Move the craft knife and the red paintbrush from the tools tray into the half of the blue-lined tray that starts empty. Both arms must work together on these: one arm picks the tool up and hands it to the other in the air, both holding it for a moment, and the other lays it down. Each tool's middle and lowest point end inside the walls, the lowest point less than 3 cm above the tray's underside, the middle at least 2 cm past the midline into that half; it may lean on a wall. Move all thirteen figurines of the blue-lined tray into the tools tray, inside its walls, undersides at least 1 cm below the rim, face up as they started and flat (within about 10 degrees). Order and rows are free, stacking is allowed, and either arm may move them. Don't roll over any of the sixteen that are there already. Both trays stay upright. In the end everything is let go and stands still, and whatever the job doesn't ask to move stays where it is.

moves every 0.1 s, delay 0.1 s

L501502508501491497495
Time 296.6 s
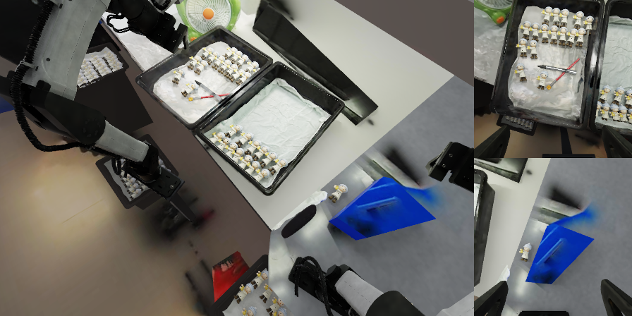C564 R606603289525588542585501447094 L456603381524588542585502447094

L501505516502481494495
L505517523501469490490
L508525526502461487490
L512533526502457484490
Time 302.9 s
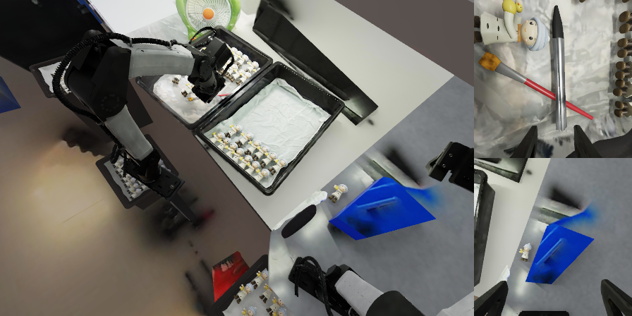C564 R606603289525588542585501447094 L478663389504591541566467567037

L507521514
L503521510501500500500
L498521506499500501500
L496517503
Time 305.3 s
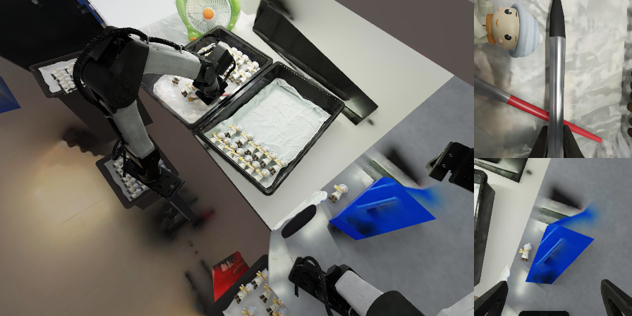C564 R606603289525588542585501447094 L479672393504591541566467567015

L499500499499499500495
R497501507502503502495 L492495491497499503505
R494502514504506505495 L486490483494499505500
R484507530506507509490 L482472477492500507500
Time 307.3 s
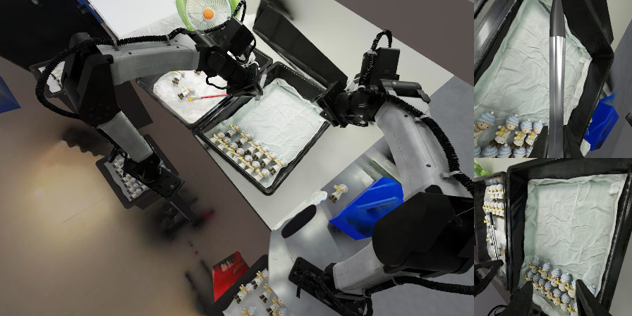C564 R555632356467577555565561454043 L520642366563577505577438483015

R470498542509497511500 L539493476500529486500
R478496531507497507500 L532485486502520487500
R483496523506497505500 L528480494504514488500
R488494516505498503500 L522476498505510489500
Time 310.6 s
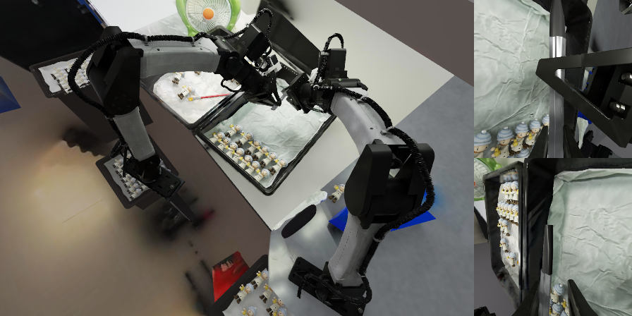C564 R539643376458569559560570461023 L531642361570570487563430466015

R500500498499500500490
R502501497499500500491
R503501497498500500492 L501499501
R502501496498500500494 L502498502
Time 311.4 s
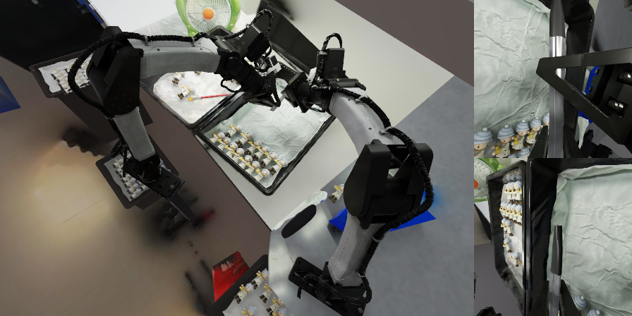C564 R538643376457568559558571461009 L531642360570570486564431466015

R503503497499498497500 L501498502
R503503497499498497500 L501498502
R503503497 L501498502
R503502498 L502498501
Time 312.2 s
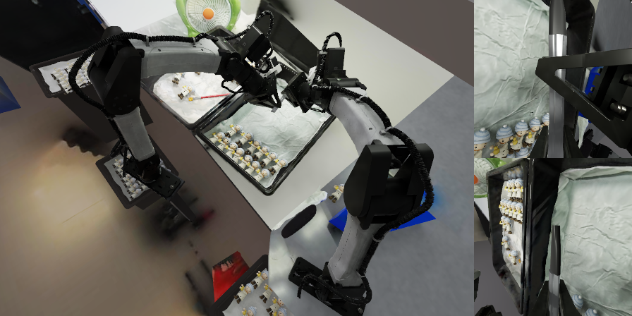C564 R538642376457568559561570463008 L531642360569571486564431466015

R502502499 L500498502
R502503499 L500498502
R502503499 L500498502
R502503499 L500498502
R501503499 L500498502501500499514
R501503499 L500498502501500499513
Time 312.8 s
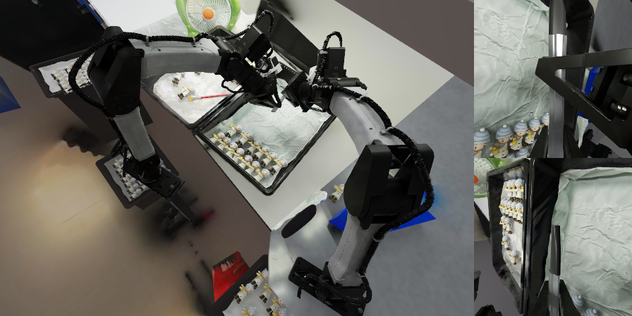C564 R538642375457569558561570463007 L531642360570570486563430466017

R500501500500502501505 L500499501501499499508
R494494506504501503505 L498504496
R490492508505500504500 L496506493498500502500
R490490509506500504500 L496506493498500503500
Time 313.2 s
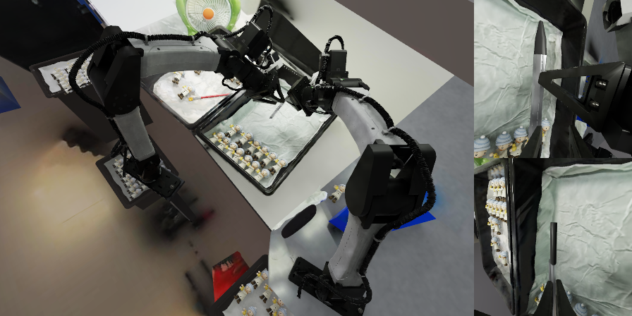C564 R541646373460574555562566458004 L532640362572568489561430464027

R492489509506500504500 L484505489496503505500
R494490508505500503500 L472503486495505508500
R493491506504499502500 L454498485497511512500
R494493504503499502500 L440494486498516515500
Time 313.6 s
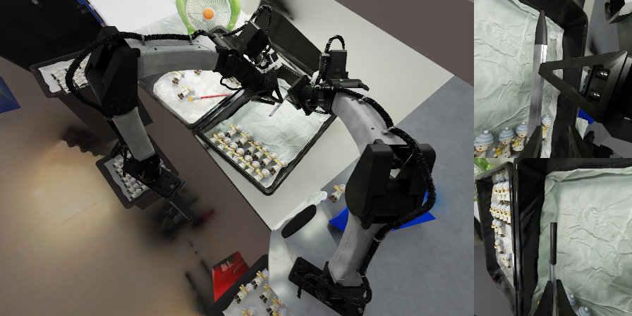C564 R541645375460571558560568458004 L528639361569571487563432462027

R497498510504503500500 L432492497502525518500
R500504516505507497500 L431490505506533519500
R500522524504513494500 L435500515509535519500
R501541529501517491500 L438519520510535521500
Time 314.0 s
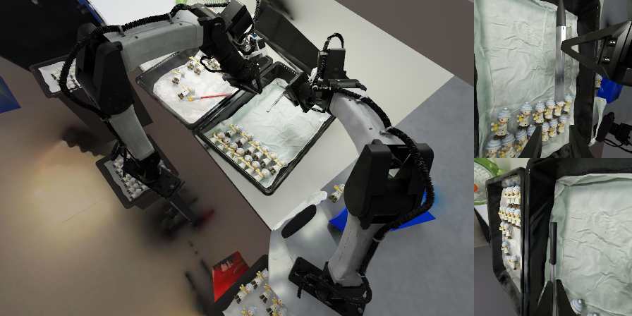C564 R539643378460568562559571461003 L512632368559580486562444445027

R498562530498518490500 L439539523510532524500
R497577528494519490500 L441543526512531523500
R497570525494516491500 L443543528514530521500
R497555523496512492500 L444542530515529519500
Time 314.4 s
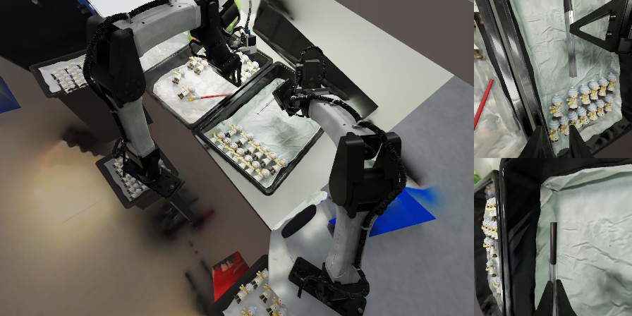C564 R534660384473572564558565451003 L497639380540591488552467421027

R500532524500508494500 L444543530515528519500
R501520523501505495500 L444549529514527519500
R504515519501503496500 L447549526513524517500
R504517515500503496500 L451546525512522514500
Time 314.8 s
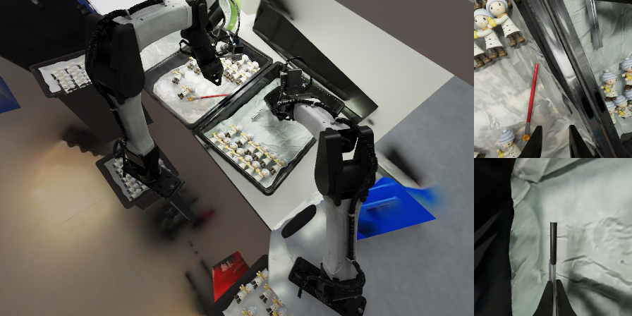C564 R531670389479574564558562447003 L480648391523597498535490407027

R504519510499502496500 L460541518509517511500
R504519508498502496500 L468534512506512508500
R504517506498502497500 L480529500500506505500
R505514505499502497500 L488525490495502503500
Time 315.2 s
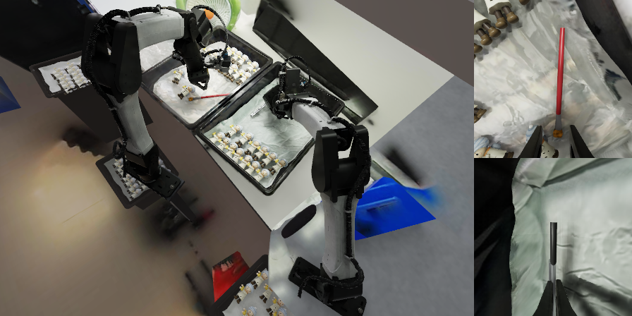C564 R531671392479573565558563448004 L468659397514599506521503402027

R505515503498502497500 L493518488494500503500
R505515503498502496500 L495514488494500502500
R505515503498502496500 L495511489494500502500
R505515503498502497500 L495511488494500502500
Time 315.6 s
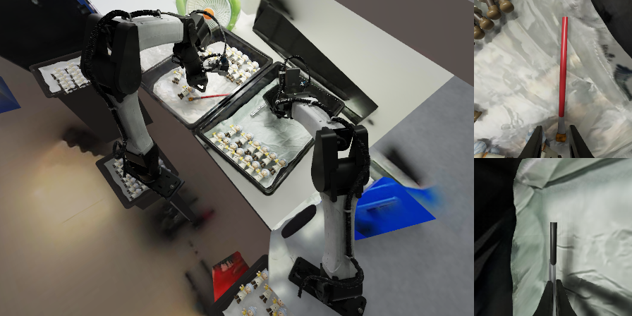C564 R530671392479573565558563448004 L467662397514599507520504402027

R505514501498502497500 L495510488494500503500
R505513499497502497500 L495510488493500503500
R505512498497502497500 L495508489494500502500
R505511497497501497500 L496507491495500502500
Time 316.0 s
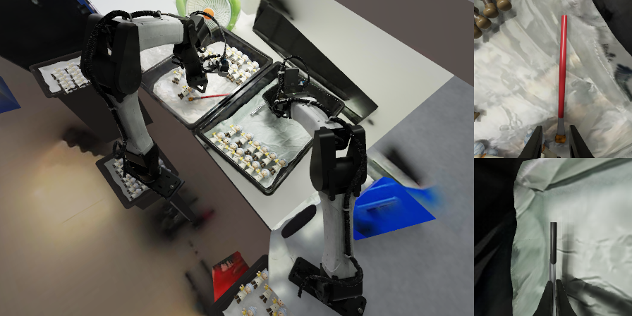C564 R530672394480573566558563448003 L467663397514599506520504402027

R506510496497501497500 L496507491495500502500
R505508495497501498500 L497505493496500502500
R505508496498500498500 L498504495496500501500
R505508496498500498500 L498503496
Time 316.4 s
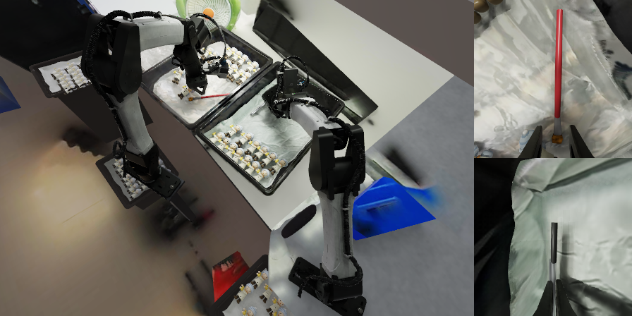C564 R530673394481573566558562447003 L467664395512599503520501402027

R504508495 L499501498
R502507495
R502507495
R502507495
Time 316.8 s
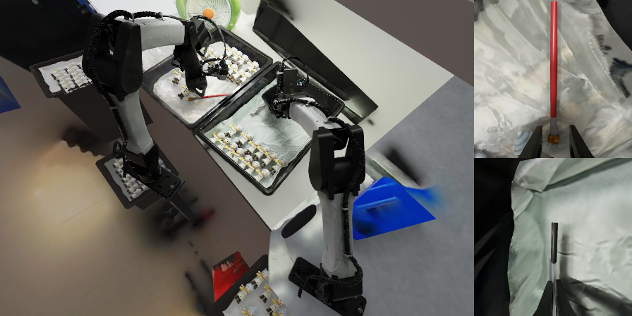C564 R530673394481573566558562447003 L466665394511599502520499402027

R501506495
R501506496 L501499501
R501505496 L501499501
R501505495 L502499501
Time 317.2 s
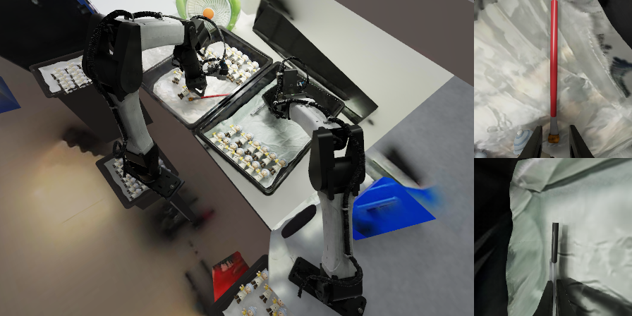C564 R530673394481573566558562447004 L466665394511599501520499402027

R501505495 L502499501
R501505496 L502499501
R501504496 L502499501
R501504496497499499500 L502499501
R501504496 L502499501
R500503497 L504506505502500499500
R500503497 L507512509504500498500
R501503497 L508519509504500499500
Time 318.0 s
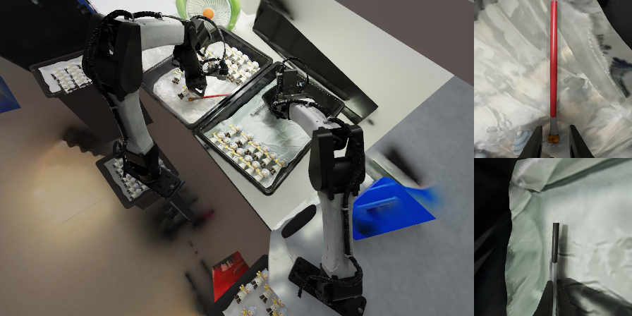C564 R531674394481573566558562448004 L466665394512599501520499402027

R501503497 L508524506503500499500
R500503497 L505524502501500500500
R500503497 L503521498500500500500
R501503497 L504513499
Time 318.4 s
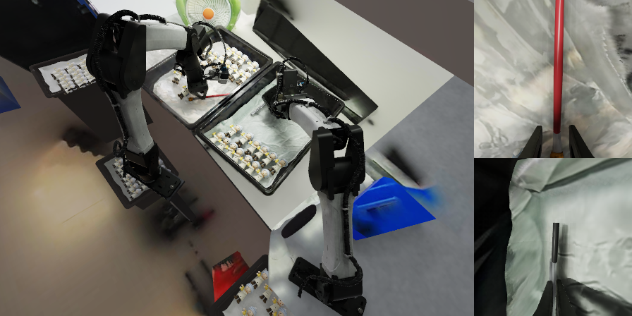C564 R530674394481573566558562448004 L466671395512599501520499402027

R501503497 L504508500
R500503497 L505505502
R500503497 L504505501
R500503497498500500521 L504505501501500500495
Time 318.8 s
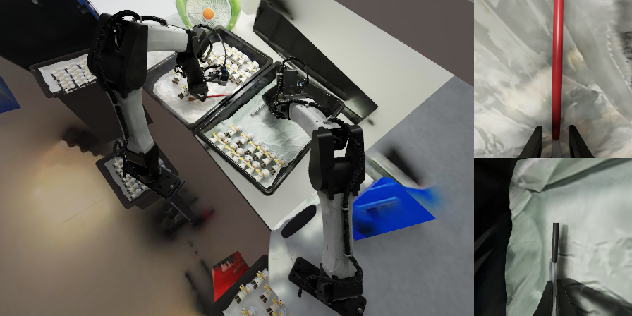C564 R530674394481573566558562448004 L466672395512599501520499402027

R501503497498500500521 L504505500501500500495
R498499499499500502513 L503505500501500500490
R501502497498502502500 L502504499500499500490
R502502497498502502500 L501504498499499501490
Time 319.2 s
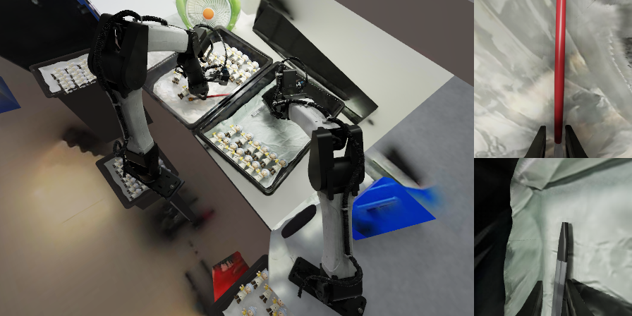C564 R530674394482573566561561449023 L467672396512599502520500402017

R502502497498502503500 L500504497499499501492
R502502497498502503500 L499504497499499501494
R501502497498502503500 L498504497499499501495
R501501498498502503500 L498504497499499501495
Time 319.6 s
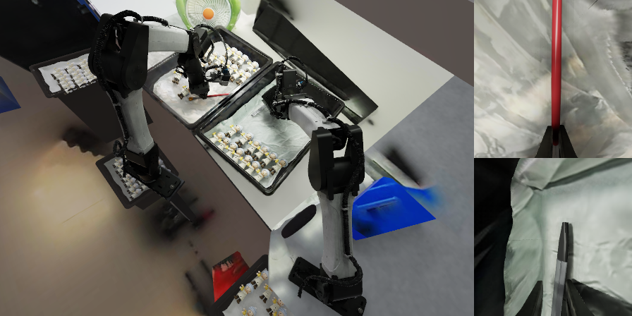C564 R530674394482573566561561450023 L468672396512599503520500402006

R502502497498503503500 L498504497499499501495
R501502497498503503500 L498504497499499501495
R502496491497502503500 L494496490495499502505
R502490485497500503500 L490488482492499504500
R505477472496496505500 L490470476489497504500
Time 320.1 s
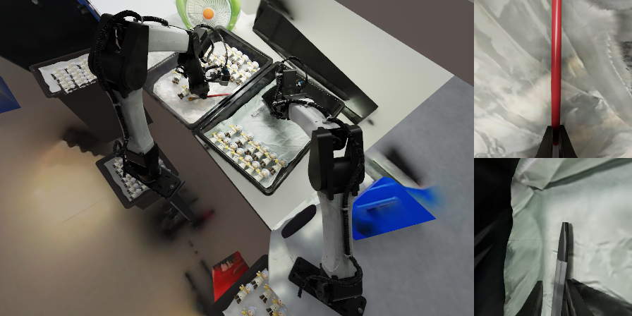C564 R530674393482573566562561450023 L468672395512599503520500402006

R507464460494493507500 L489451469485494505500
R513443456495488512500 L497426471485490504500
R516422458497485516500 L507408475488487502500
R518404468503485518519 L522406475488482498500
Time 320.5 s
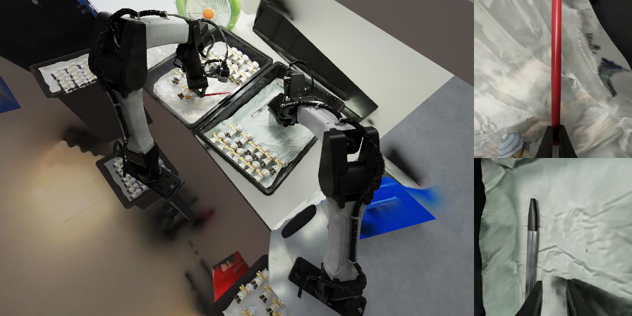C564 R536673380479581554565553446024 L467662391509599492525490404007

R516388478510486518518 L531412471486478496500
R510390486514488517509 L545435469482474493500
R506398492515490515500 L555457470479471491500
R502410503517494512500 L562480470476471490500
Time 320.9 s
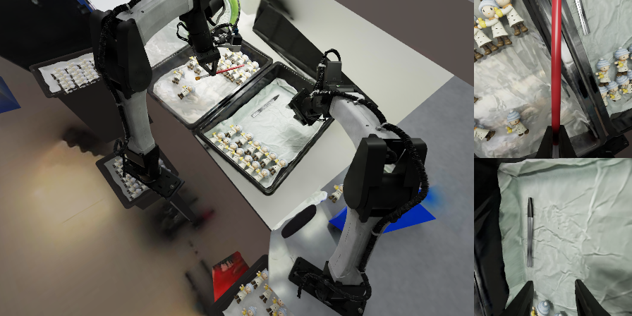C564 R548655369466581547565557449042 L484636389521597488542480411006

R500417510518497510500 L566488473477471488500
R496425512518498509500 L568487476479471485500
R493430513518498509500 L572486482482470481500
R492432513518498508500 L575487486485471478500
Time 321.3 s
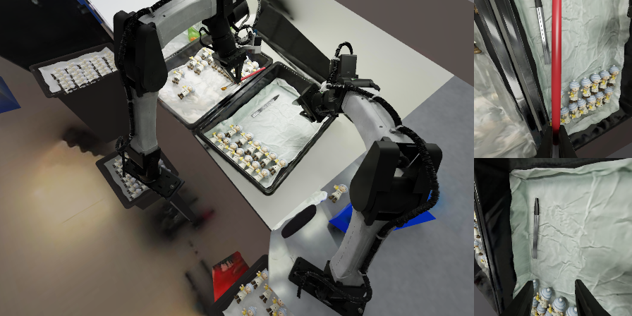C564 R550651369464580547564558450042 L502637380533591475557460428006

R492433513518499508500 L575491486485472478500
R492433514518499508500 L569491485487474478500
R492432514518499508500 L565484486490476477500
R493437513517499507500 L552480488494481479500
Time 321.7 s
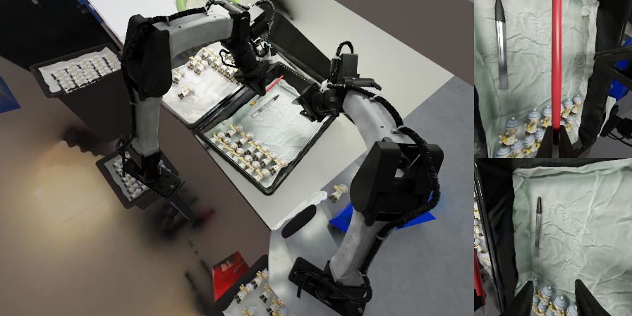C564 R550647369462578549564561453042 L524646370551581470568441456007

R494450510514500506500 L543474490497485481500
R496471507509500504500 L528474493500491485500
R498490506504500503500 L516477493501495489500
R500503504 L509476498503497491500
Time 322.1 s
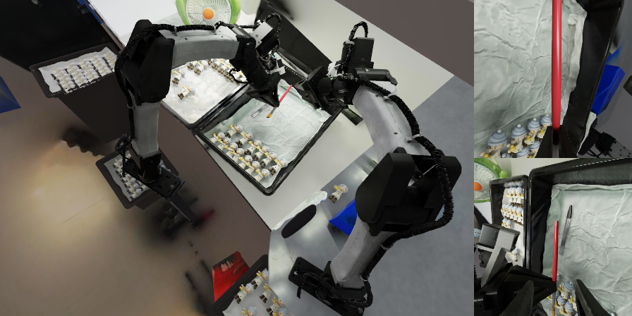C564 R548634371458570558561569461042 L532649365559576471568434467007

R501505503 L506473502504498491500
R501506502 L506470504505499491500
R500507502 L505470504505499491500
R500507501 L505471504505500492500
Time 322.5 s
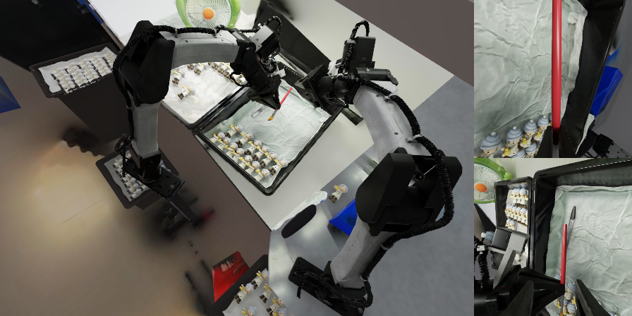C564 R548633372457568559560571462042 L533649364560575472568434469007

R500507501 L504472504505500492500
R500507501 L504475504504500493500
R500507501 L504482504503500495500
R500507501 L503491504502500497500
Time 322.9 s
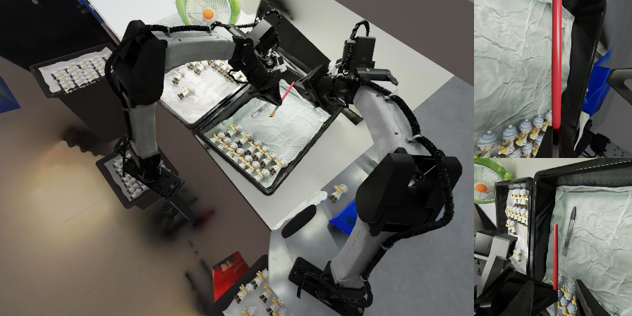C564 R548633372457568559560571462042 L533644364564573474565431467007

R500506500 L503496503
R500504500 L503497503
L502497502
L502498502
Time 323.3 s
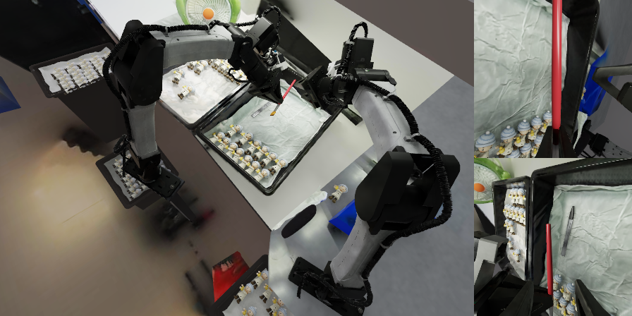C564 R548634372457569558560570461042 L534642364565572475563431466007

hold
hold
L499502500
L499502500
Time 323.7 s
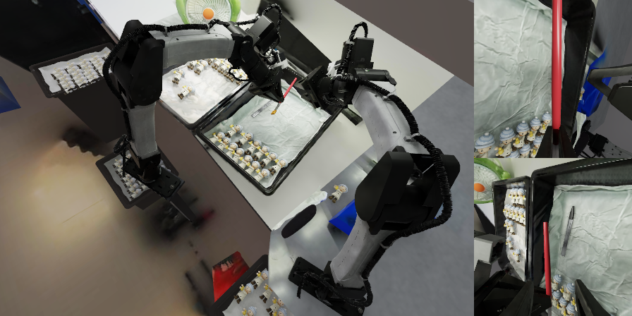C564 R548634372457569558560570461042 L534642365565571475563430466007

L499502500
L499502500
L500502500
L500502500
L500502500
L499502500
L500502500
L500502500
R496505508501501499500 L500502500
R492509516502502499500 L499502500
R487517523 L500502500
R479519526
R479514522501500501500
